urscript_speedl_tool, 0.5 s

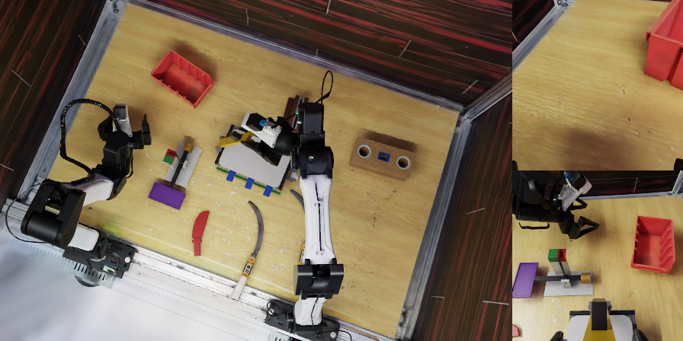R -16 1173 339, -81 49 33, 39 2 92, 42. L -369 1394 452, -3 45 89, 100 6 0, 94. Camera 1469, 0 98 21, 100 0 0

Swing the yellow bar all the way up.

speedl(in_tool([0.063, 0.000, 0.092, -0.02, 0.30, 0.00]), a=5) # right
rq_move(151) # right
speedl(in_tool([0.000, 0.000, 0.000, 0.00, 0.00, 0.00]), a=5) # left
rq_move(0) # left
